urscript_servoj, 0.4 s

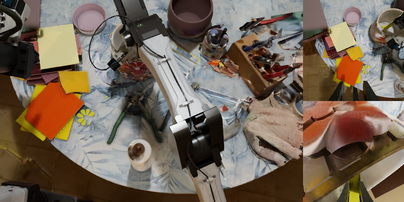R joints 35 143 139 -58 11 -114, 500 62 117, 49 10 -87, 46 82 35, 17. L joints 5 78 92 -75 4 5, 304 266 293, 50 -2 -87, -2 -100 1, 32. Camera 60 -55 870, 32 7 -94, 20 -98 0
servoj([0.6142, 2.4884, 2.4183, -1.0202, 0.1995, -1.9908]) # right
rq_move(209) # right
servoj([0.0906, 1.3571, 1.6080, -1.3084, 0.0700, 0.0896]) # left
rq_move(167) # left

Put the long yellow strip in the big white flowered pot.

servoj([0.6142, 2.4884, 2.4184, -1.0220, 0.1995, -1.9908]) # right
rq_move(172) # right
